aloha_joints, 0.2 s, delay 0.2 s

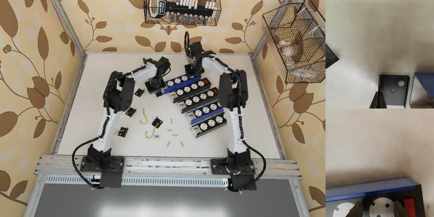R joints 18 136 115 -44 0 0, 533 -132 59, 39 13 -91, 31 -95 0, 40. L joints -31 135 111 -60 -7 -56, 421 76 24, 13 6 -99, 43 -90 1, 2. Camera -184 17 884, 50 1 -87, 2 -100 0
[-0.544, 2.365, 1.940, -1.047, -0.119, -0.983, 0.02, 0.313, 2.365, 2.003, -0.776, 0.005, 0.001, 0.43]

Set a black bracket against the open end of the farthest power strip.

[-0.550, 2.373, 1.960, -1.056, -0.142, -1.003, 0.00, 0.315, 2.375, 2.000, -0.791, 0.006, 0.002, 0.42]
